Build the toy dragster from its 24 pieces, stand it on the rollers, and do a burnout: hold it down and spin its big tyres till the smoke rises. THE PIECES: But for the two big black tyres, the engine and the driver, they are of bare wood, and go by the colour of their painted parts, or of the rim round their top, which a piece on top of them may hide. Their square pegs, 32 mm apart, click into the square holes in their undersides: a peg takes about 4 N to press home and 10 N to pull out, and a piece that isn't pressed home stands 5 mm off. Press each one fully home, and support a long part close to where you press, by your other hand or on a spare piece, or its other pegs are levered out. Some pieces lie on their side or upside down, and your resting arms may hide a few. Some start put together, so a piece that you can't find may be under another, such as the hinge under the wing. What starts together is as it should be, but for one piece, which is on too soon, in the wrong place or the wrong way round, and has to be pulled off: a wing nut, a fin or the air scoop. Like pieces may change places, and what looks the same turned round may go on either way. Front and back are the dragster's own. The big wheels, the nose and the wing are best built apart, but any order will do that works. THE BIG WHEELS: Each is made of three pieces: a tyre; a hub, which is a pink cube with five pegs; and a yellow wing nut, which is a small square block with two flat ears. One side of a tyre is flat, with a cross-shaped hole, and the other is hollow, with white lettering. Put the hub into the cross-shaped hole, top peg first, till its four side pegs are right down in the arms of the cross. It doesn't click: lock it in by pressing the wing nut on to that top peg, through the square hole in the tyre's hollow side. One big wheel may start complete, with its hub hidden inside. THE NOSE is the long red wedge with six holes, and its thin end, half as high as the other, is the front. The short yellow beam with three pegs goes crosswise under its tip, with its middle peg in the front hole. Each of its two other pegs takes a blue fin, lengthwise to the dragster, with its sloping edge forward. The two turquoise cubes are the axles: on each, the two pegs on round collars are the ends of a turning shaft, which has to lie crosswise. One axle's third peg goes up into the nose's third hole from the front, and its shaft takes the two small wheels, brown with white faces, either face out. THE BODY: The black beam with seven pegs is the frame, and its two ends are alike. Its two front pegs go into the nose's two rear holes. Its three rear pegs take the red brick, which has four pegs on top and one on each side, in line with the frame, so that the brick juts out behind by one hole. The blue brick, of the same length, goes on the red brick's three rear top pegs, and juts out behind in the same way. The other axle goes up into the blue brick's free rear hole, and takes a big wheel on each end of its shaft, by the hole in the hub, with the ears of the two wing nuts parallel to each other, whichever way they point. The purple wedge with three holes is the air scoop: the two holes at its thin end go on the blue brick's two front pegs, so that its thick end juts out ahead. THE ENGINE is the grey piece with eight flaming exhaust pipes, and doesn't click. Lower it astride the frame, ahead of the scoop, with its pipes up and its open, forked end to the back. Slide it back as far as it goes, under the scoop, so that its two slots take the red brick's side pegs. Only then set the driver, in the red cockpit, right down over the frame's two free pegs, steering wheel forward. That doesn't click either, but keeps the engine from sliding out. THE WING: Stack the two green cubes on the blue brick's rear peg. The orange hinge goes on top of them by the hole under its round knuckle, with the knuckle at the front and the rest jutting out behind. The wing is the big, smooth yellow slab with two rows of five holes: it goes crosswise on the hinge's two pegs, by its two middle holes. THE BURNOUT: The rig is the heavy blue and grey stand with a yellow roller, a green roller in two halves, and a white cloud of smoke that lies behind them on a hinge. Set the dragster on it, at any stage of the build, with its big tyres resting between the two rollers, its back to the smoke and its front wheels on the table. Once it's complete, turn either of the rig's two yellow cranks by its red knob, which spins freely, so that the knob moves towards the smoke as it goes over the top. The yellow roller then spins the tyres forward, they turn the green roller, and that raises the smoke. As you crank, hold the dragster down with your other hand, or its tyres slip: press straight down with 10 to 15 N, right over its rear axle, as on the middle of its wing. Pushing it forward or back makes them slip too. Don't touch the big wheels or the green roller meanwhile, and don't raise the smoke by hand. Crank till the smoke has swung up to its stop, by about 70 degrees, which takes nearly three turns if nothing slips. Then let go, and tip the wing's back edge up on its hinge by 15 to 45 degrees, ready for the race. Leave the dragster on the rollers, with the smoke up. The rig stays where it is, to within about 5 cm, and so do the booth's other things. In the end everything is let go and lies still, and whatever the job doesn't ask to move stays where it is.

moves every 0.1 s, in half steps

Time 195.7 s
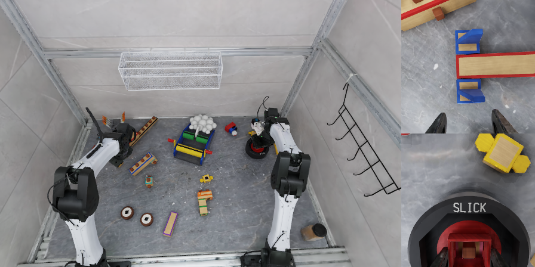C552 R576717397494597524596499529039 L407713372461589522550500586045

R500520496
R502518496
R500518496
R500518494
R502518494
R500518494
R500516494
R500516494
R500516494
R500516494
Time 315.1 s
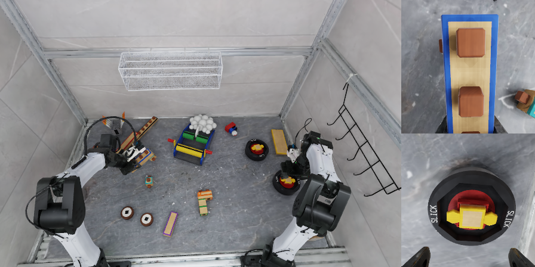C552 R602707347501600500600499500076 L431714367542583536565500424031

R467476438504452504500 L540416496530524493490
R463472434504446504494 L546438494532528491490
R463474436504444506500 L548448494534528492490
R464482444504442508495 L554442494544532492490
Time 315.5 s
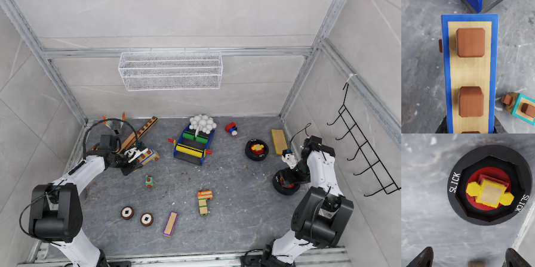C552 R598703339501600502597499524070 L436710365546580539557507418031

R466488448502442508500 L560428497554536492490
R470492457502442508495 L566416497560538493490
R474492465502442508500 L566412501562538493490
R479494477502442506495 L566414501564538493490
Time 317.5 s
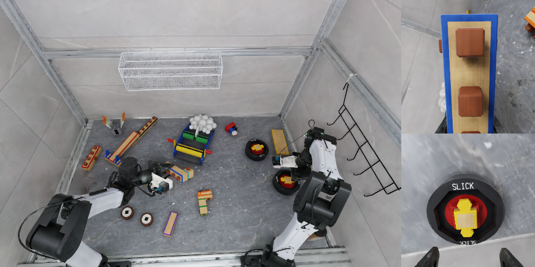C552 R604705351498600501516499599059 L477697352586526543499587451031

R502526498496488500500 L557454477564538491490
R498526496496492500500 L559454479564538491490
R496530492496494500500 L559452481566536491490
R495530488494496502500 L559454481566536491490
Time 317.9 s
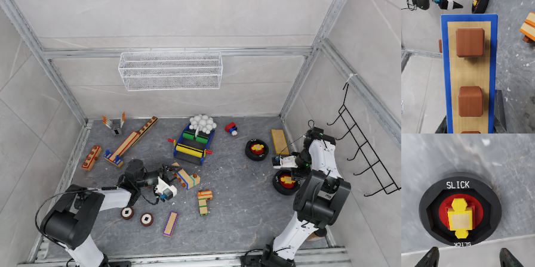C552 R605706353499600502513498599059 L485697349593516533493596472031

R495526486494496504500 L559454481569536489490
R495518488494496502500 L557458481567536489490
R493516486494496502500 L555464478564536491490
R493516486494496504500 L551468476562534491490
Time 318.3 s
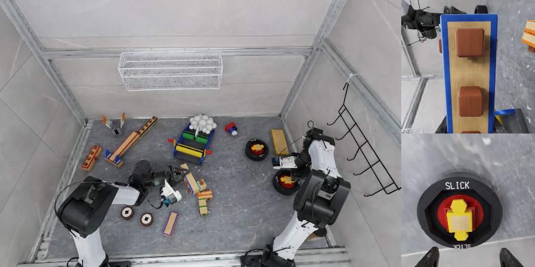C552 R605707353499600503513497599059 L493697346598508520492600496031

R493516486494496504500 L549470478560532491490
R493516486494496504500 L541474480554530490490
R491516486494496504500 L537478482548526492490
R493516484494496504500 L529476485540522492490
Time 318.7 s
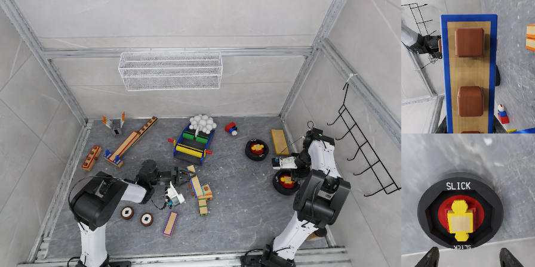C552 R605708352499600502512498599059 L499698344600504509495598517031

R493514486494498504500 L525478485534518494490
R494512490494498502500 L521480489528516493490
R494510490 L516482491526512495490
R494510490 L514484493522510495490
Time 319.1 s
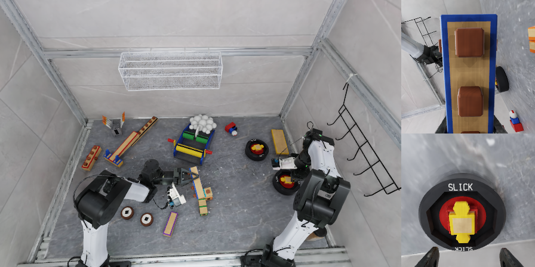C552 R605708352499600501512499599059 L502697342600502503497596526031

R494508490 L512484495520510495490
R494508490 L510488498510506496490
R494508490 L506494504504500496490
R494508490 L504498506498498498490
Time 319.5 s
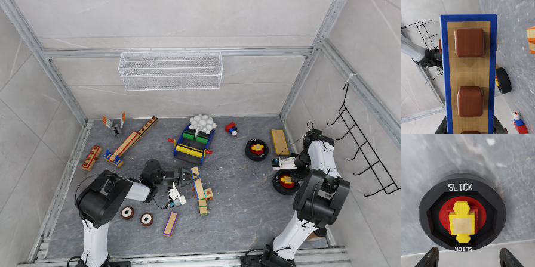C552 R605708352499600501512499599059 L502698342600502502498596529031

R494508490 L504502508492494500490
R494506492 L502500508492494500490
R496504494 L502498506494496500490
R496504494 L502498504
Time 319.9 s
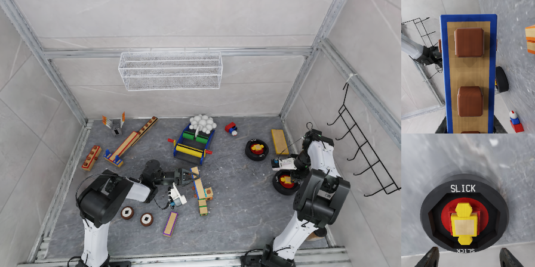C552 R605709352499600500512500599059 L502698343600502503497596527031

R496504494
R496504496 L502498502
R498502496
R498502496 L502498502
R498502496
R498502496
R498502496
R498502496
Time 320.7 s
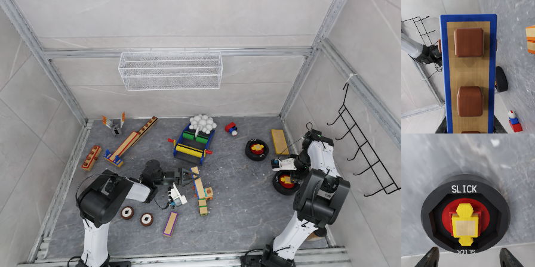C552 R605709351498600500512500599059 L502698343600502504497597525031

R498500496
hold
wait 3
R496506498
R494510498500498500500
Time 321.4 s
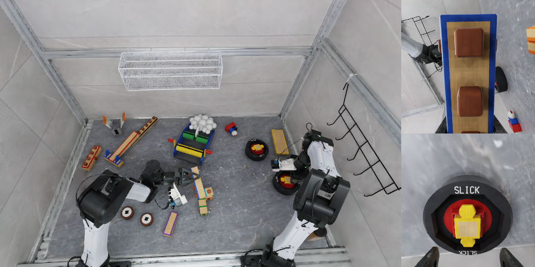C552 R604710350498600499511502599059 L503699343600502504497597525031

R494512498
R498508504
R500506508506498496500
R500504508506498496500
